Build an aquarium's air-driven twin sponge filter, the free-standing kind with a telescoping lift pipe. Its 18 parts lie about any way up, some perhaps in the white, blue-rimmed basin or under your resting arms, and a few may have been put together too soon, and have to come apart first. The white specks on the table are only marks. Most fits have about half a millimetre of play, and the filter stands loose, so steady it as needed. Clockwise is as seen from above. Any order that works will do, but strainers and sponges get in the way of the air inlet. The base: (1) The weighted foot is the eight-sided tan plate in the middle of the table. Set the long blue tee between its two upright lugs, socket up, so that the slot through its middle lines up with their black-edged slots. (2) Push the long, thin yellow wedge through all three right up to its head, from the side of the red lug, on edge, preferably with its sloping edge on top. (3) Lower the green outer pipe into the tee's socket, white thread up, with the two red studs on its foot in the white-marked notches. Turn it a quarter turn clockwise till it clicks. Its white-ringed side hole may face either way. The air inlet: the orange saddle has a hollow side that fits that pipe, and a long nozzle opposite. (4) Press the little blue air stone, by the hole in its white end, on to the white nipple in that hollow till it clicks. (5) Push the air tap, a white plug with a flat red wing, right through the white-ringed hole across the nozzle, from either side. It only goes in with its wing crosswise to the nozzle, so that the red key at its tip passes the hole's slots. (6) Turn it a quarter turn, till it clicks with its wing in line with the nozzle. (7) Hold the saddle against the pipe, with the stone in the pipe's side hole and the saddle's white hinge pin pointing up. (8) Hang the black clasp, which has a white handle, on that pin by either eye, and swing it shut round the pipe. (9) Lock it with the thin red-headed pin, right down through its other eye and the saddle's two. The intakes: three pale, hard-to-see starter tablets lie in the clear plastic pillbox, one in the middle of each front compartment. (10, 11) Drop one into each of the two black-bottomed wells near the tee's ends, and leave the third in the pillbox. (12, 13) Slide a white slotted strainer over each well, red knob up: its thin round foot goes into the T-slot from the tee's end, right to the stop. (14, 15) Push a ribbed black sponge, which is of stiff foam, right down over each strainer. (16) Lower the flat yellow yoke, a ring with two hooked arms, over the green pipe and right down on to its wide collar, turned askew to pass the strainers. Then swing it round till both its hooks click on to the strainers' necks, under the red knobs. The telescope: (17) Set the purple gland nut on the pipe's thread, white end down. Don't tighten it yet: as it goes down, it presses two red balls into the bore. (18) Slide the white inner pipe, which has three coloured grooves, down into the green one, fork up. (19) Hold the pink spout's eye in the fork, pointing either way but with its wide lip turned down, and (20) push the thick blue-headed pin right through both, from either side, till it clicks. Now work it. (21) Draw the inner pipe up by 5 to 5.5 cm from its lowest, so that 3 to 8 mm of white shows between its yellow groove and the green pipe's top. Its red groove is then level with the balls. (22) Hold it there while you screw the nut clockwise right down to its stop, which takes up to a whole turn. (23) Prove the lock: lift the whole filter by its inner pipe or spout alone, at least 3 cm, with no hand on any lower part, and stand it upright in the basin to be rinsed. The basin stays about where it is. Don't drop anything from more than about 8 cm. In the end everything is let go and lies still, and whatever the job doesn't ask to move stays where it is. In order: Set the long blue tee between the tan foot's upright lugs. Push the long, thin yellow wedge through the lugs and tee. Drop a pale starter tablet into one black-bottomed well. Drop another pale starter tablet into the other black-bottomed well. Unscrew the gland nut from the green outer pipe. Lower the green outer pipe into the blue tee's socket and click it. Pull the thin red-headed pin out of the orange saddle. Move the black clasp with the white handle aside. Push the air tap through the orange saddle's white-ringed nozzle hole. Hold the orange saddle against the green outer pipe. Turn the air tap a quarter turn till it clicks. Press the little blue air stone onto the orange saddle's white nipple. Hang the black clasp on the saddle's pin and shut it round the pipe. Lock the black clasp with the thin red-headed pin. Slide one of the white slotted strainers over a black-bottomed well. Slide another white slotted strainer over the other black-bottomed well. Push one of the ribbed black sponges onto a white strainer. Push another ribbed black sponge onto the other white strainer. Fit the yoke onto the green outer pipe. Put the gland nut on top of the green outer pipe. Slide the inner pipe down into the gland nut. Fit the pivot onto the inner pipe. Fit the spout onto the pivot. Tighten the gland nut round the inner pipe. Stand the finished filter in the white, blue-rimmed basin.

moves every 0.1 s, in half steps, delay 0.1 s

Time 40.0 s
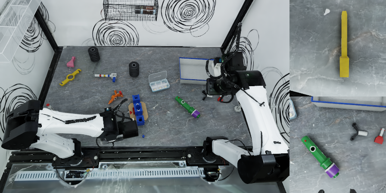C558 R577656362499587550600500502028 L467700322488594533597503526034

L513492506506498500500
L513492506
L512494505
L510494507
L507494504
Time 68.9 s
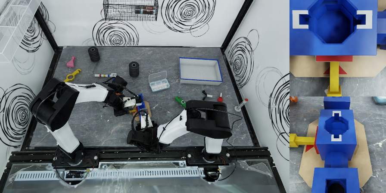C558 R504707346483554583598498521038 L483710359540591509520501402012

R496498502500502503490 L494496497497498497490
R500500503 L490498496497498500490
L490498496
L490498496
L490498496
L490498496
L490498496
L490498496
L493498496
R503500503 L493498496
R506500503 L494498497
R504500501 L494498497
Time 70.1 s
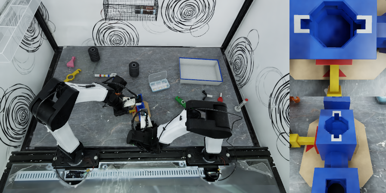C558 R503707345482554582598500522038 L482710358541591508520499402012

R504500501 L494498497
R504500501 L496498499
R506500503
R506500500
R506500500
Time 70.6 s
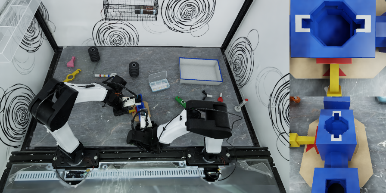C558 R503707345482554582598500522038 L482709358540591508521499402012

R506500500 L503500500
R506500503 L510500501
R506500503 L517500502
R504500501 L521500503
R506500500 L529500504
R506500500 L531502504
R499500499500500500490 L536502505
R490498496499498501490 L540502506
R487498494499496504490 L544500508498502493490
